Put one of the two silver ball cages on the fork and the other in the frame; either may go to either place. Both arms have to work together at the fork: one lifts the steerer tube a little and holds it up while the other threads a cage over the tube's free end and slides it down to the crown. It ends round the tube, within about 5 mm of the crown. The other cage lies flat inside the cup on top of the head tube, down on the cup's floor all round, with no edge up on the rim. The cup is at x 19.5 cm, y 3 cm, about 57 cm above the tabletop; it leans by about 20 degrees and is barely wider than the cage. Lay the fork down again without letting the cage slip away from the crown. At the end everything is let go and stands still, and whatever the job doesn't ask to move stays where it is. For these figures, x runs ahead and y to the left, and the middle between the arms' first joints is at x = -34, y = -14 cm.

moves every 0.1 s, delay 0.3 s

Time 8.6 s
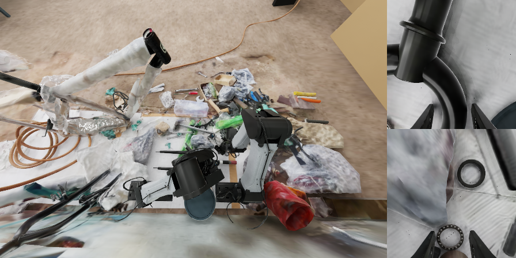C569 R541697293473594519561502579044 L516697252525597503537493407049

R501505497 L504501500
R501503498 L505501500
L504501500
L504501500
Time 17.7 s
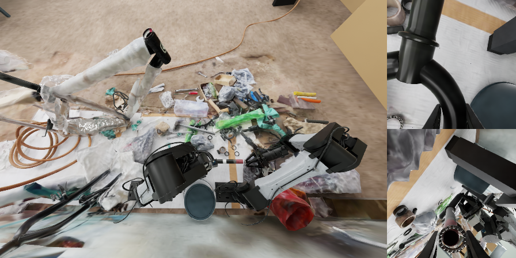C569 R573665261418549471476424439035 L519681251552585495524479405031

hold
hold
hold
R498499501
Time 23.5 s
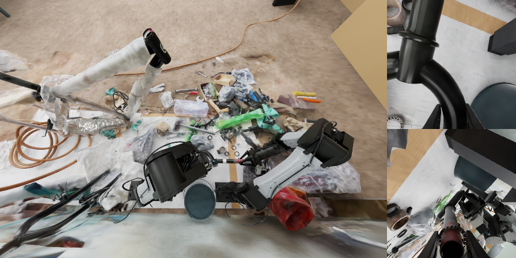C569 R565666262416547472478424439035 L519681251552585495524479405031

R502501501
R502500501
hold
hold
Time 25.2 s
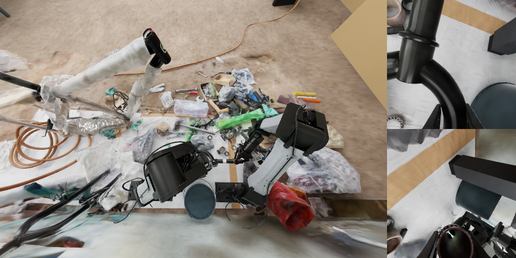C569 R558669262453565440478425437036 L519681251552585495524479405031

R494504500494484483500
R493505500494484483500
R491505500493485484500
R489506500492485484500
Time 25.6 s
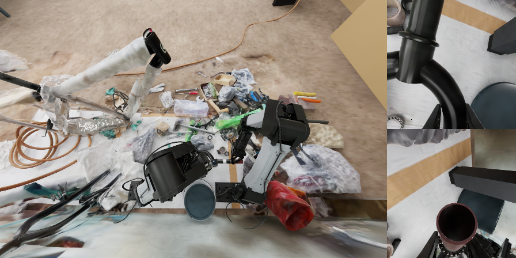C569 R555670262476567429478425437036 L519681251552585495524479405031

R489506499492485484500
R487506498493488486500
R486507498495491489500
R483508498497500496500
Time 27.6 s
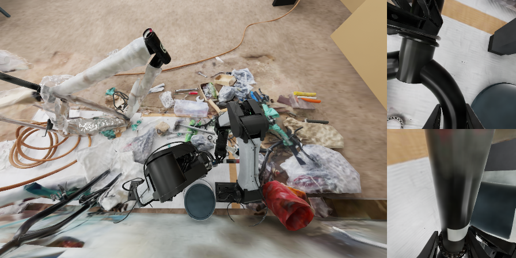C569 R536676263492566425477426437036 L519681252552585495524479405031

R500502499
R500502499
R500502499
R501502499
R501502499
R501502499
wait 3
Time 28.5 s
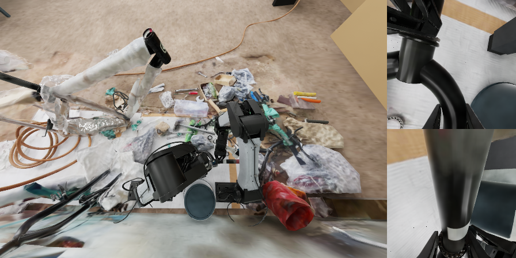C569 R536676262491565425476425438036 L519681251552585494524479405031

hold
R498502501
R496502501
R494503501
R492503502
R491504502
R489504502
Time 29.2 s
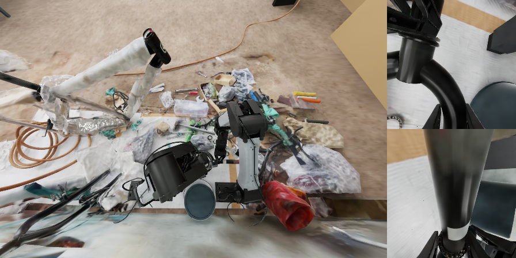C569 R536677262491565424476425439036 L518681251552585494524479405031

R488505503 L501499502
R487505503 L502498502
R500500500500500500500 L503498502
R500500500 L504498503
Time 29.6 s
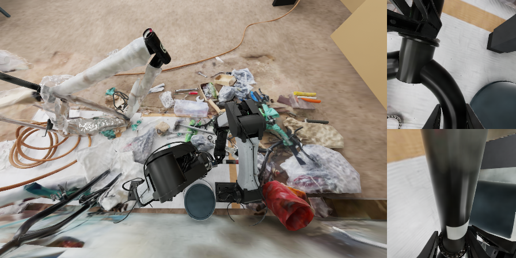C569 R535677262492564424475425439036 L518681251551586494524479405031

L504498503
L504498503
R499500500500500500514 L504498503
R499500500500500500510 L504498503
R499499499500500500505 L503498503
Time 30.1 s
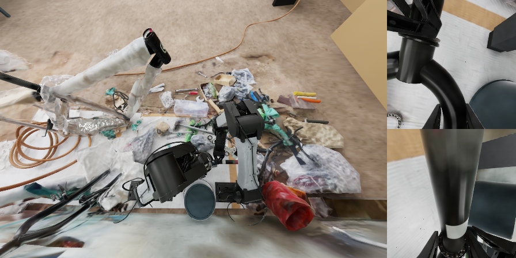C569 R535677262493564423475425439036 L518681250551586493524478405031

R499498499
R500497498 L499500498
R500497498 L499500498
R500497498 L499500498
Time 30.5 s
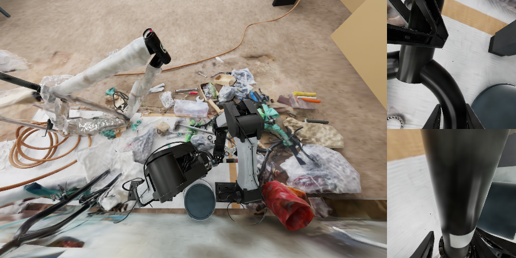C569 R535678262493565424475425438046 L519681252553585496525479406031

R500497499 L499500498
R500497499 L499500497
R504490507 L499501498
R507482515 L497501498
R513472523506497500500 L496502498
R518464526512495500500 L496502497
R517469521512494500500 L496503497
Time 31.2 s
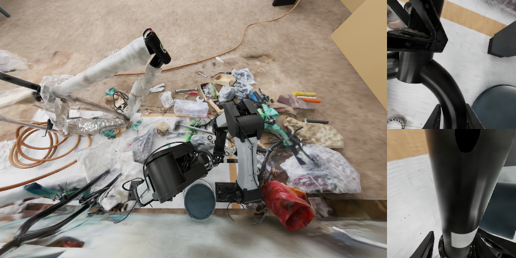C569 R535677262493564424475425439046 L520680252553584496524480405031

R519469518514492500500 L495512498505498506490
R522471514516491499500 L494521499510497509490
R524469514519490499500 L494529501512496513490
R524470520521491499500 L491533506511493515490
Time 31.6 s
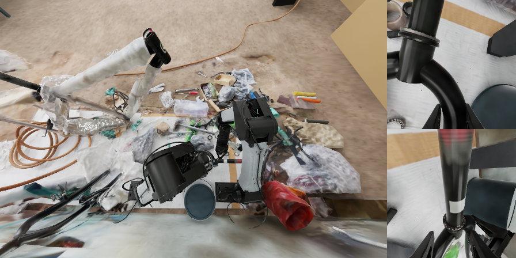C569 R538669270493572431475432431046 L520680252553584495523480405031

R521478521519491499500 L486532512510490516490
R515489515513492498500 L483524512508490513490
R510497511508494498500 L481525510507491515490
R507501509506495499500 L478527508506492517490
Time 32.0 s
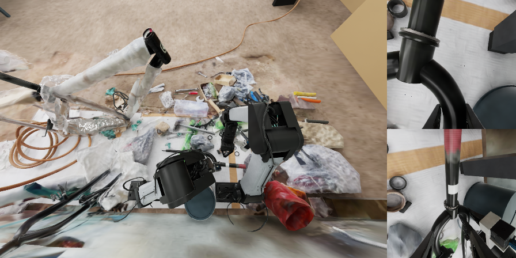C569 R543659273496582443479444420046 L522685249549587499520488403031

R506501509506496499500 L476530507505493519490
R505501509506496499500 L473529507505492519490
R505501510506496499500 L471528506504492518490
R504500509505497500500 L471527505504492517490
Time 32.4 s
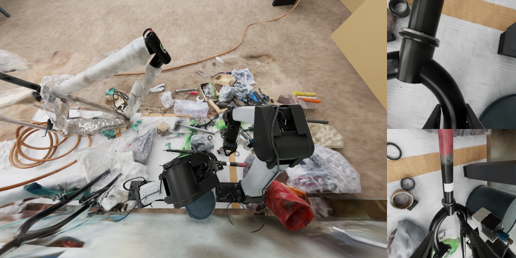C569 R545658273498585447481447417046 L525687250545589503522493403031

R503500507504498500500 L470525505504493516490
R502500504 L471525505504493515490
R501500502 L471526505503493515490
L471524505503493514490
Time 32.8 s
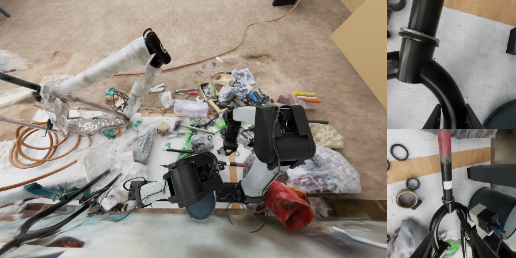C569 R546658275500586450483450415046 L525691250540591504522495403031

L471522504503493514490
L471519503503493513490
L471519503502493513490
L471518503502493512490
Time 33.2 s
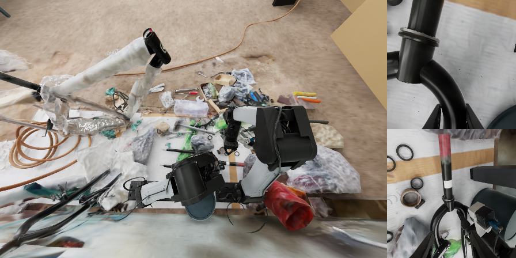C569 R546658276501587451484452414046 L525693251538592505523496403031

L471518503502493512490
L471517502502493512490
L473514501501494511490
L477510500500494509490
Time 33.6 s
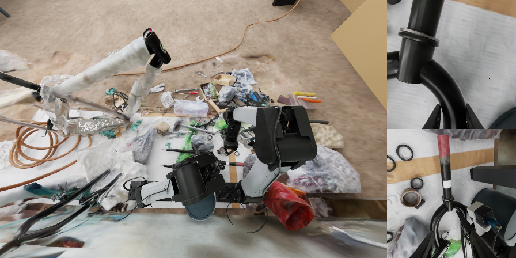C569 R546658276501587451484452414046 L525693251537593506523497403031

L481507499499495507490
L484505498498496505490
L487504497498497504490
L490503497498498503490
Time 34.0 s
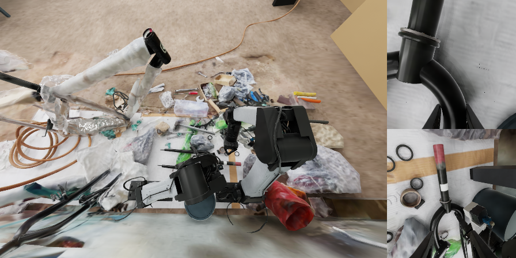C569 R546658276501587451484452414046 L522696252532594510525502403031

L492503497498499503490
L492503498498500503490
L493503498
L493503498
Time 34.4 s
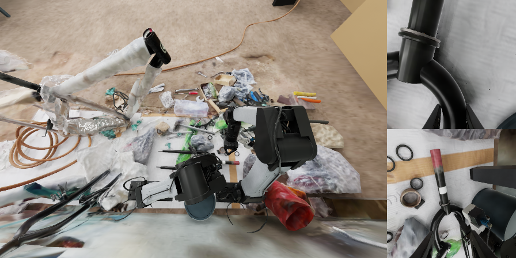C569 R546658276501587451484452414046 L520696252530595511527502404031

L497502499499500502514
L501502500499500502514
L499498500499501502513
L501494499
L498481499500503501500
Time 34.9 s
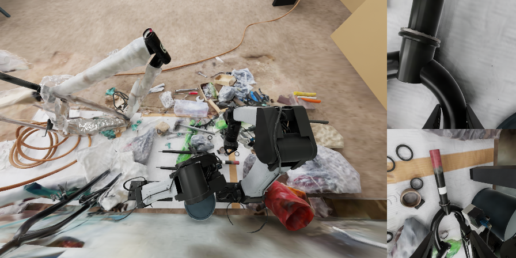C569 R546658276501587451484452414046 L520696252529595510529502404037

L496469499500504500500
L499455501500501498500
L504448505500499497500
L506453508501489496500
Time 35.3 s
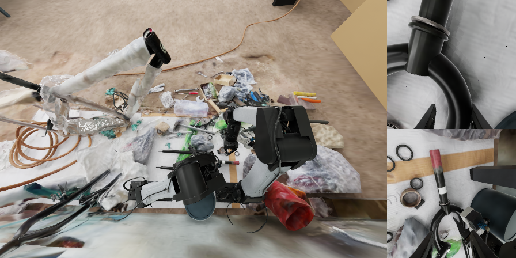C569 R546658276501587451484452414046 L518695253526596511531502405044

L503461509501480496500
L495476507500473498500
L493484508500469498500
L496487509500467496500
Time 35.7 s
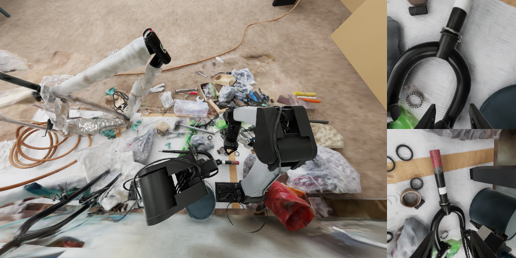C569 R546658276501587451484452414046 L515680256526596514540503409044

L499487510502466495500
L500489511503466494500
L501490512503465493500
L502494511503465493500
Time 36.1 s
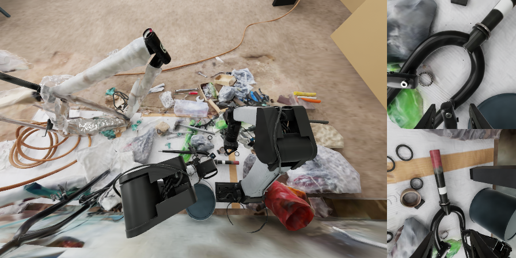C569 R546658276501587451484452414046 L509677258516596522569505427044

L502496512503465493500
L503501512504465493500
L503505513504465494500
L504515514503471495500
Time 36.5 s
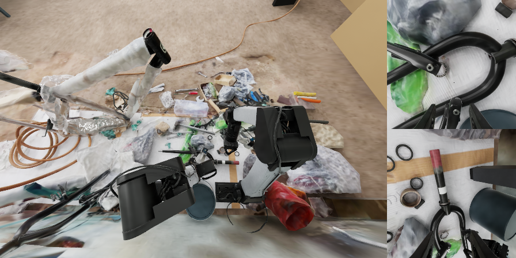C569 R546658276500587451484452414046 L504676261507596529591506459044

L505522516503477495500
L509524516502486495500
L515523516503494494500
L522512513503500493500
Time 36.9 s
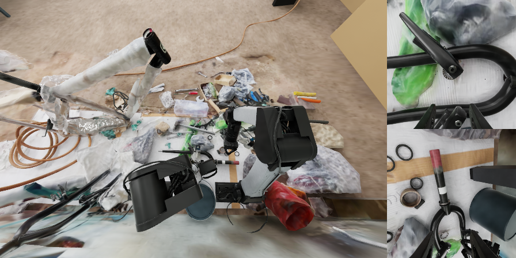C569 R546658276500587451484452414046 L501680264497595532600506493044

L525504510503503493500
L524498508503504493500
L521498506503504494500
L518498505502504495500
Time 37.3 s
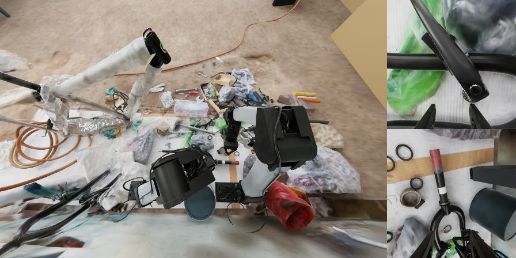C569 R546658276500587451484452414046 L498687267492594532600506505044

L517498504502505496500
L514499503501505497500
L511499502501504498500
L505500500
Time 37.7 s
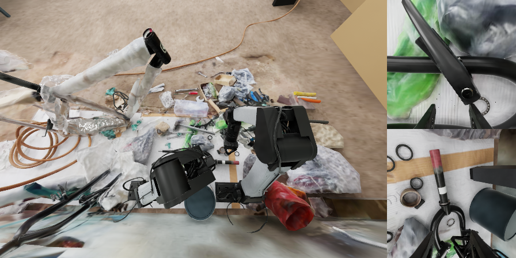C569 R546658276500587451484452414046 L500687268495594533600504505044

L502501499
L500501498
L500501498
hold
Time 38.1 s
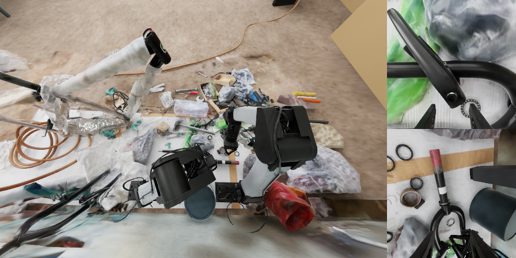C569 R546658276500587451484452414046 L503686269498594535600501503044

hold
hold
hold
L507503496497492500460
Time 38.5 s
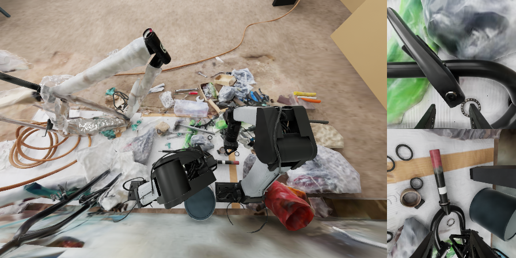C569 R546658276500587451484452414046 L503686269498594535600501502044

L516505492494484499460
L521507489492477498478
L515508485491474499500
L502508484491478501500
L493510483492481503500
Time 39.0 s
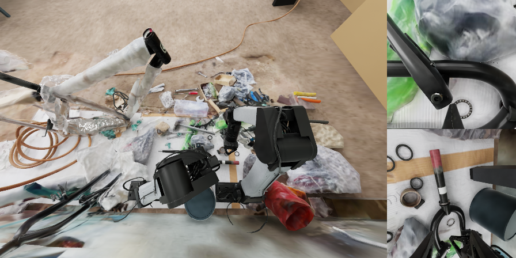C569 R546658276500587451484452414046 L509687269498594534600499508000

L490511484493484503500
L492511486494486502500
L494510488494487501500
L495506491496490501500
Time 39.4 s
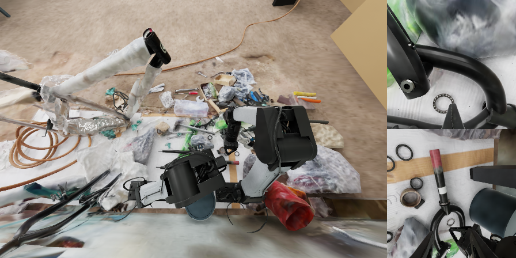C569 R546658276500587451484452414046 L513689267495596528596498526000

L496506493497493501500
L495507493497495501500
L494509493497496502500
L495508494497497501500
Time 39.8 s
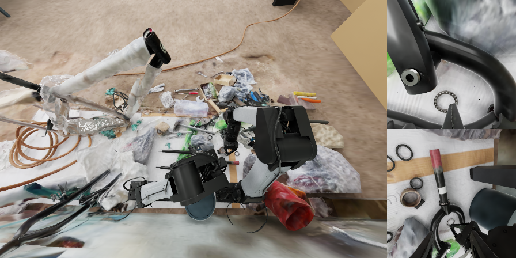C569 R546658276500587451484452414046 L513692264492597524593499535000

L497505496498497500500
L499502497
L499501497
L498501497
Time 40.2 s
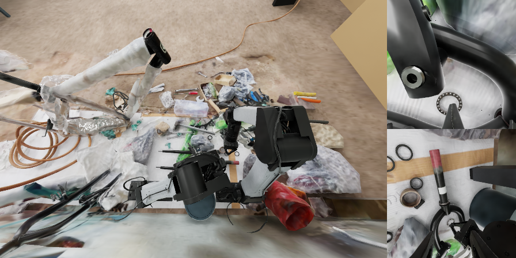C569 R546658276500587451484452414046 L512694263490597522593501537000

L498501497
L498501497
L498501497
L498501498
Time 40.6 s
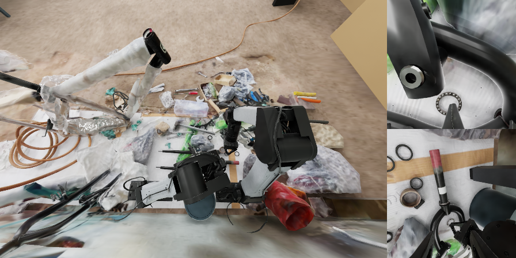C569 R546658276500587451484452414046 L512695263490597522592500538000

L497501499
L497500499
L497500499
L497500500
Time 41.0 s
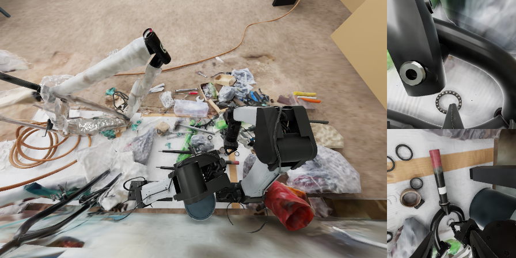C569 R546658276500587451484452414046 L512695263491597521592500540000

L498500500
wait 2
L498503500
L498507500
L498509499
L500509500
L503505503
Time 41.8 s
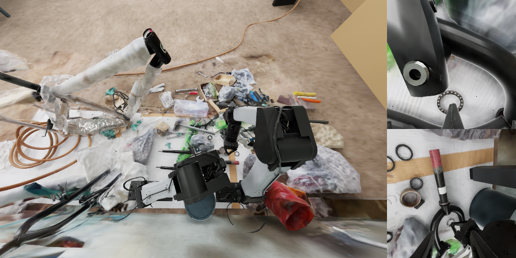C569 R546658276500587451484452414046 L512695262490597521592501540000

L505502505
L506501509
L507501512501499498500
L507501516501498498500
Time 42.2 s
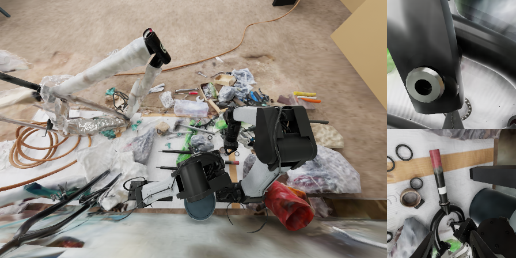C569 R546658276500587451484452414046 L510697262488597520592503540000

L507501520501497498500
L507501521501497499500
L506501520
L504501515501499500500
L502501512
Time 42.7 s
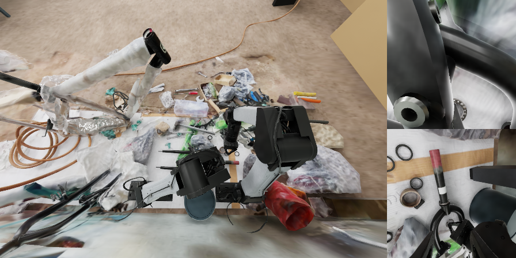C569 R546658276500587451484452414046 L511697265489597519591502542000

L501501510
L501498508503500501500
L501495507504498501500
L501493505510495504500
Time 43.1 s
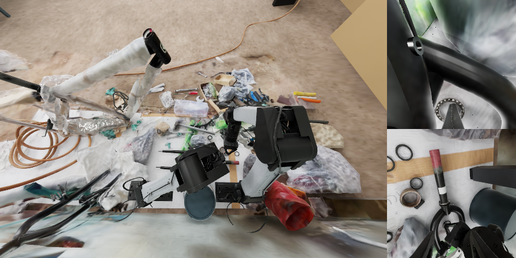C569 R546658276500587451484452414046 L512697268489598519590502544000

L501491505516491507500
L501491506519489509500
L499494507521489511500
L493495509519489511500
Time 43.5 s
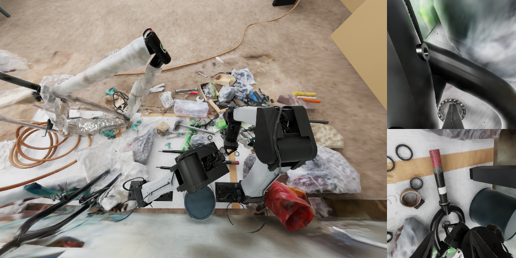C569 R546658276500587451484452414046 L511697268487597521589502546000

L489495509516490510500
L489495509512493507500
L490495508508495505500
L493495507506498504500
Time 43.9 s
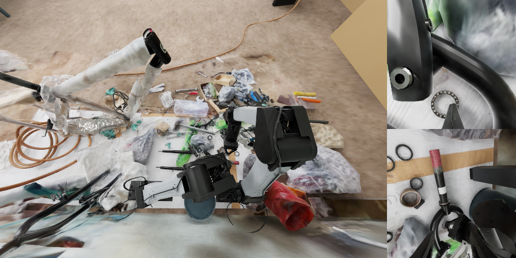C569 R546658276500587451484452414046 L514696268477591535585501553000

L497495506505499503500
L498496506504499502500
L499496506503500502500
L500497505
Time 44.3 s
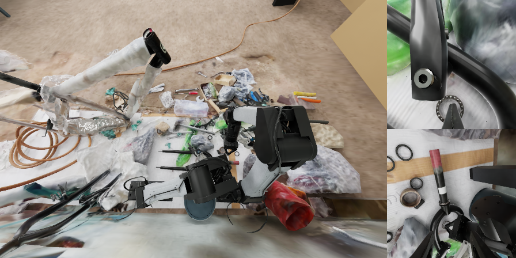C569 R546658276500587451484452414046 L511696268472588539582501557000

L500498503
hold
hold
hold
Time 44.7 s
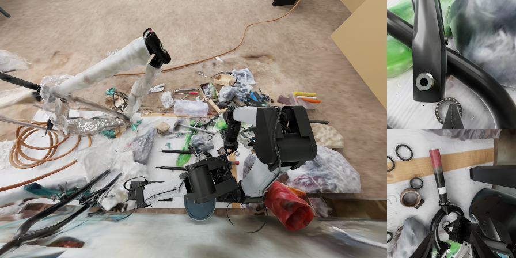C569 R546658276500587451484452414046 L511695269471587541582500557000

hold
L499501498500497500540
L499500496499494500540
L499500495499492500529
L498500494499491499500
